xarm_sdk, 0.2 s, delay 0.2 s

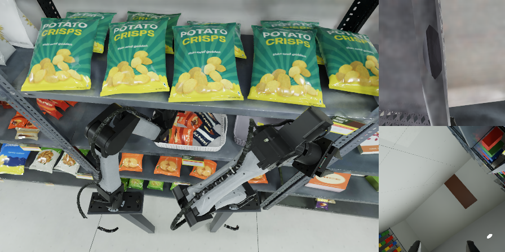R 10 -438 358, -11 -87 -47, 64 -43 63, 39. L 441 -18 172, 96 -26 -8, -26 -97 3, 3. Camera -197 -61 865, 55 0 -84, -1 -100 -1
right.set_servo_cartesian([10.5, -438.4, 358.0, 126.6, 37.8, 17.0])
right.set_gripper_position(357)
left.set_servo_cartesian([440.6, -18.3, 171.8, 160.9, -85.2, 4.1])
left.set_gripper_position(25)

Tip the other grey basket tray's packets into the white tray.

right.set_servo_cartesian([10.4, -438.1, 358.1, 126.5, 37.8, 17.0])
right.set_gripper_position(362)
left.set_servo_cartesian([430.9, 50.1, 187.7, 175.0, -84.1, -12.6])
left.set_gripper_position(0)
